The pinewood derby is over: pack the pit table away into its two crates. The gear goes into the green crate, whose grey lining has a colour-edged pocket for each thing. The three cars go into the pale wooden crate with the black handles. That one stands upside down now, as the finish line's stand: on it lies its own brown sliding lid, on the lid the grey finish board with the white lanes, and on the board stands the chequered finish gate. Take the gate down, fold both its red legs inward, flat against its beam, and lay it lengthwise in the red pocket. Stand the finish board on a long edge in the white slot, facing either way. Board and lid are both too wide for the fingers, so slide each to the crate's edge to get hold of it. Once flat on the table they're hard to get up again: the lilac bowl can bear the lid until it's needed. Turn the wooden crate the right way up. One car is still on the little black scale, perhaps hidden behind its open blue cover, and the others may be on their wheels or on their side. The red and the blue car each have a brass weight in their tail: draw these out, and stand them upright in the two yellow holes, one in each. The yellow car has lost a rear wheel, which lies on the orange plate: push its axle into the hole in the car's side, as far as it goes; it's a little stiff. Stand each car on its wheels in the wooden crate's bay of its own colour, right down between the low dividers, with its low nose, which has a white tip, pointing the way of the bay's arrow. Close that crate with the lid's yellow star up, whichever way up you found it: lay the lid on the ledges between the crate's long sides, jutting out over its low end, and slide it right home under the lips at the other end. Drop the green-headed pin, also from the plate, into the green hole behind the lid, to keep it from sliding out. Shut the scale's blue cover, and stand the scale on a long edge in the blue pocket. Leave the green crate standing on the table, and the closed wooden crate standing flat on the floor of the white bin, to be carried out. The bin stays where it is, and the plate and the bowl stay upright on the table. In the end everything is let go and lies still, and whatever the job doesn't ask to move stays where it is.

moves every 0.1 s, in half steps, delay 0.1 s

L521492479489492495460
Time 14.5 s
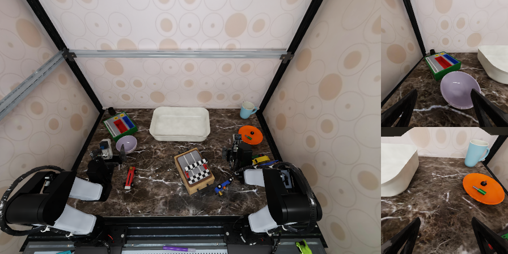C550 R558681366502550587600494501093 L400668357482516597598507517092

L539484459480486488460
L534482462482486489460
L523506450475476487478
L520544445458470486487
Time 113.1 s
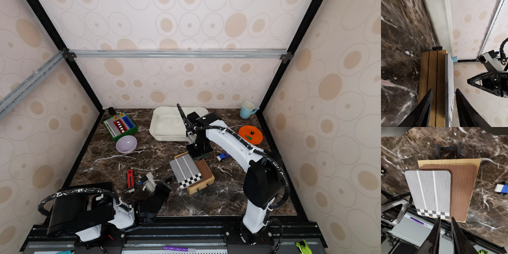C550 R505662334485599492588517544020 L479676321540520589522403512041

L500496500
hold
hold
hold
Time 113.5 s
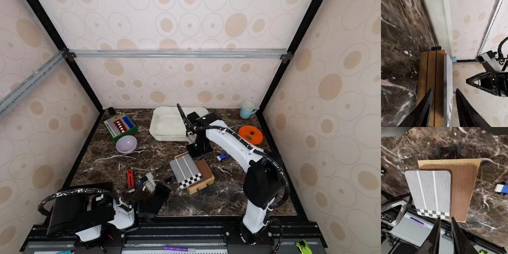C550 R505662334485599492588517544020 L479676321540519589521403511041

hold
R522506510 L506496514
R543514523502500499500 L513490529
R562518532503500497500 L522492540
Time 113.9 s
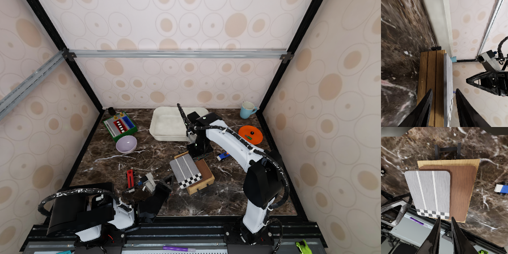C550 R506662335485599493589517543020 L479676321540519590522403511041

R568524530502498494500 L531492546
R546520515499494496500 L529500529
R540520512499492496500 L528510525496504505500
R538522511499492496500 L526514524496504505500
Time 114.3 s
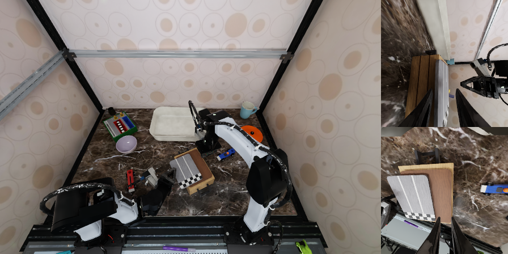C550 R516664341486599495590515541020 L481673327539517591520403510041

R540524512497494495500 L525512528497504503500
R533520507497496495500 L519510522497504503500
R528520504497496495500 L515510513497504503500
R523522500495494495500 L514508508
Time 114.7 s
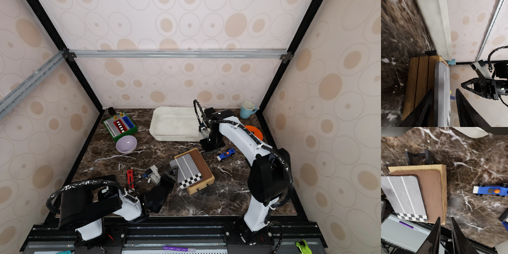C550 R521664344486599497590514542020 L483674330538518591521403511041

R523522500495494496500 L513508506
R525522501495496496500 L511508505
R525524501493496496500 L511508505
R523524500493496496500 L511508505
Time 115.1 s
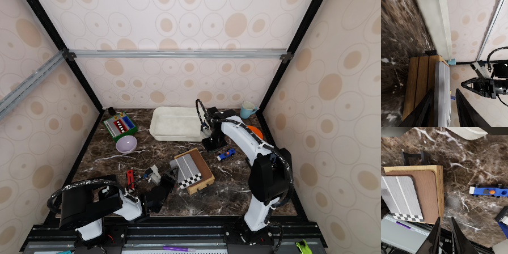C550 R523665345487599498589513543020 L483675330539518590521403511041

R521526500493496496500 L509508505
R516526496493496496500 L505506504
R510526495493496496500 L503504503
R507526491491496495500
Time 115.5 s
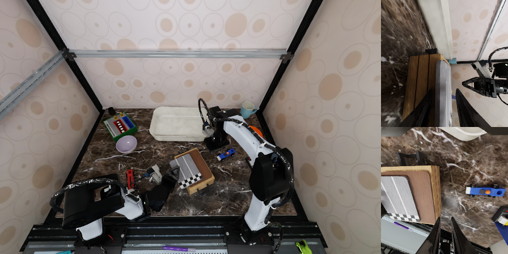C550 R525665347487599498589512543020 L484676330540519590522403511041

R507526491491498495500
R507526491491498495500
R507524491491498495500
R505524491491498495500
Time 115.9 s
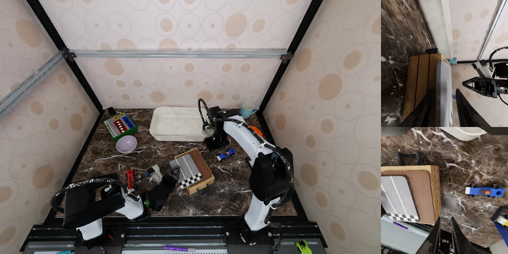C550 R526665346488599498589512544020 L485676331540520590522403511041

R504520493492498498500
R504512495
hold
hold
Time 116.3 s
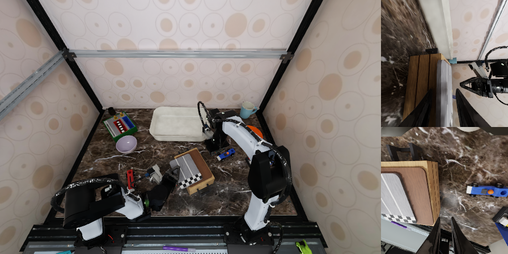C550 R526668346489599495589512544020 L485676331540520590522403511041

hold
hold
L502482501
L505466504
L507452504
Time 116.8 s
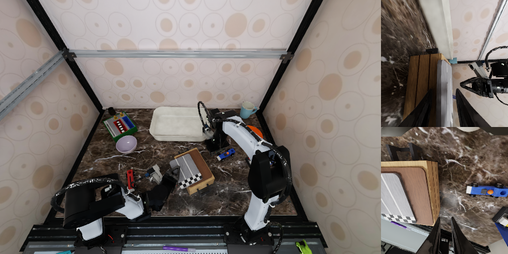C550 R526668346489599495589512544020 L485676331540520590523403512041

L509440505
L505460504
L502482501
L498494499
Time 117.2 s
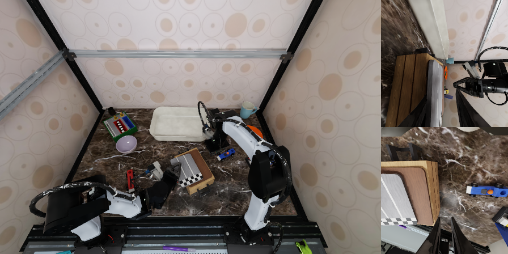C550 R526668346489599495589512544020 L486669331540519590522403511041

L498492499
L498488499501500498460
L500486500501500496460
L500484500502500494481
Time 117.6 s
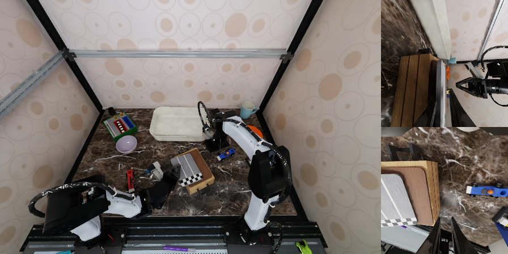C550 R526668346489599495589512544020 L486670331539521589524404512013

L500488500501500496495
L500490500501500496495
L500492500501500496495
L500468500
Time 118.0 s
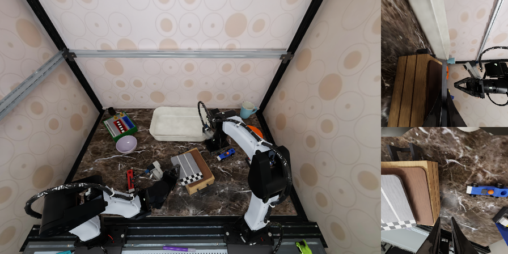C550 R526668346489599494589512544020 L486669331540520590523403512006

L500442500
L502444501
L504468501
L502508501496500505495
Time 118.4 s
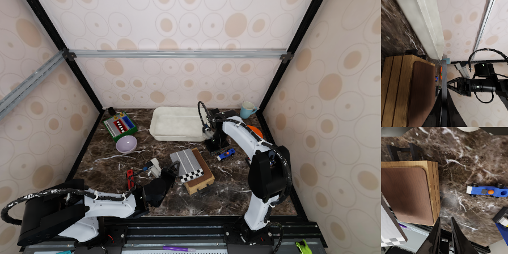C550 R526668346489599494589512544020 L486659331540516590518402510006

L498526499495500509495
L500520500496500507495
L500516500
L500514500
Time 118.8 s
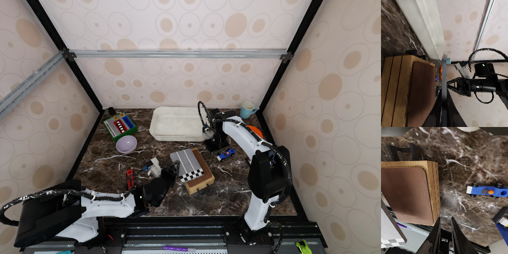C550 R526668346489599494589512544020 L486660331540519590521403511006

L502510501
L502506501
hold
hold
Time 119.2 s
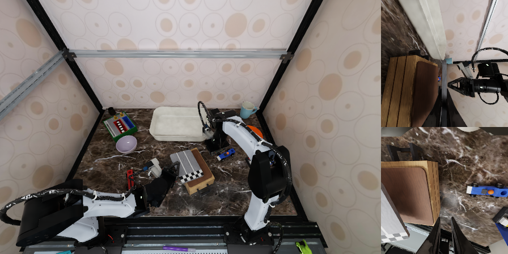C550 R526668346489599494589512544020 L486662331540520590523403512006

L502496501
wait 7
L482480512499500504495
L462460523495498509495
L448440531492498512495
L461446520495500511495
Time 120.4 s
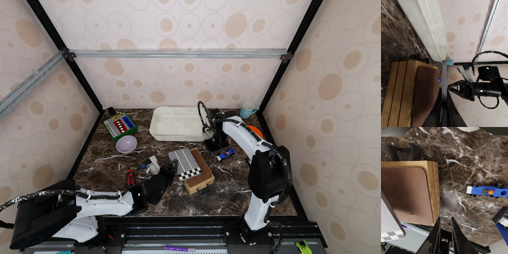C550 R526668346489599494589512544020 L482658334538522590523404514006

L462460516491504518495
L458480517486504527495
L445472524485502531495
L458470515490504522495
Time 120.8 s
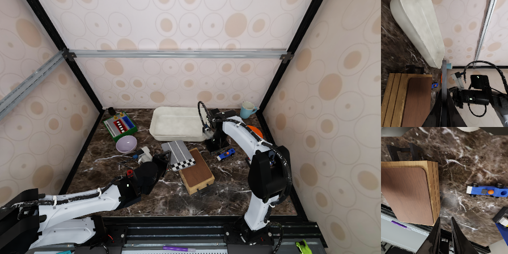C550 R526668346489599494589512544020 L475649340534526590526405518006

L459476513489506524495
L451488517484506527495
L436482527483504530495
L454480516490504522495
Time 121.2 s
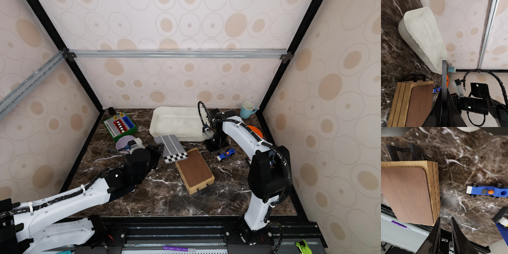C550 R526668346489599494589512544020 L467643345530534589534409524006

L454488516490506522495
L446500520487506525495
L432500533484506529495
L452494524490506522495
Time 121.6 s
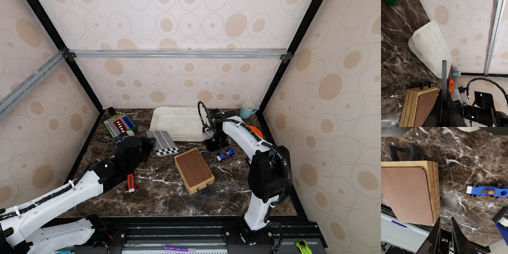C550 R526668346489599494589512544020 L457640351525542587541414530006

L459504521487508523495
L456516523485508525495
L440518535482506528495
L453510526488506521495
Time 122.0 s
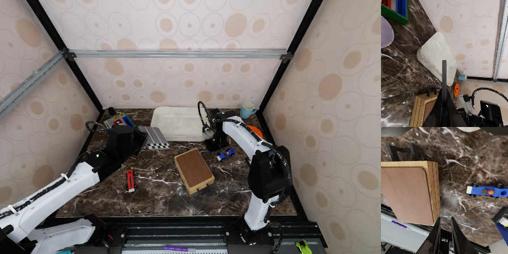C550 R526668346489599494589512544020 L447640356519550585548420536006

L456510523488508521495
L453514526485508523495
L440516537484506527495
L455512527488506521495
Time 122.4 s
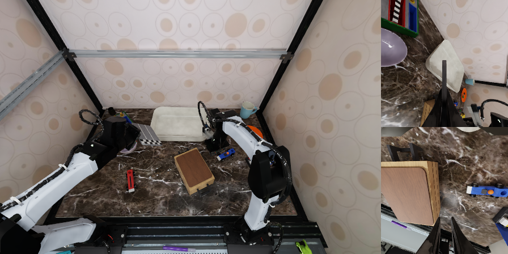C550 R526668346489599494589512544020 L437641363513557581555427542006

L456514523488506521495
L451514526487508523495
L437514538485506525495
L451512527488504520495
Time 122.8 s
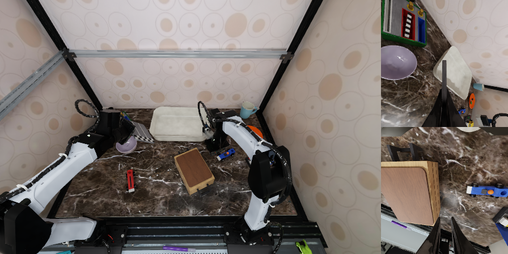C550 R526668346489599494589512544020 L428643368507563577560436547006

L454516524488506521495
L451518526487506523495
L438516536485504525495
L446514528488502521495
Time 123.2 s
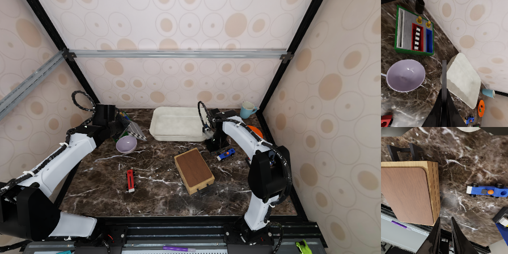C550 R526668346489599494589512544020 L419645374500568574565444551006

L447514526486504521495
L445516526485504525495
L433518537484502527495
L445518524485502523495
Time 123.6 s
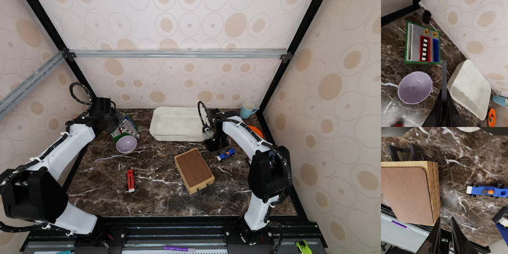C550 R526668346489599494589512544020 L409646381494571570569453555006

L441520523485500525495
L437518526482500526495
L425516537482498528495
L438518522485498525495
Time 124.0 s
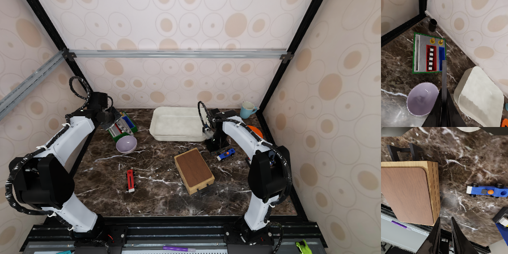C550 R526668346489599494589512544020 L399648389486575565573463558006

R493506496 L439522518483498524495
R484512491 L436522519480500526495
R479518488 L426520535482498528495
R480518488 L438520522483498524495
